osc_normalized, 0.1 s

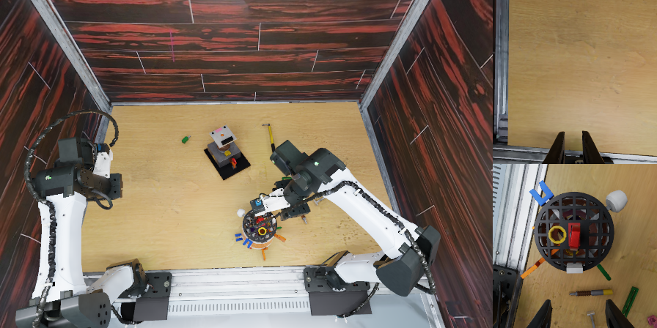R 162 -124 205, -7 25 -97, 96 28 1, 47. L 226 342 231, 36 2 -93, 7 -100 0, 19. Camera -108 -8 936, 50 -3 -86, -3 -100 1

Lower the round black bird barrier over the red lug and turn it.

[0.001, 0.006, -0.018, -0.009, 0.013, -0.010, 0.01, 0.001, 0.002, 0.002, 0.000, 0.000, 0.000, 0.57]
